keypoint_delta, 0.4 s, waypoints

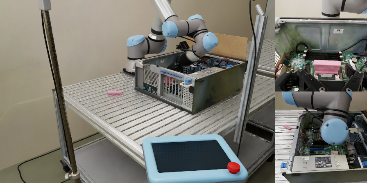R 195 419 1304, -47 68 57, 77 0 64, 86. Camera 525, 0 39 92, 100 0 0

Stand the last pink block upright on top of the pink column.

R410347437577558507565505495
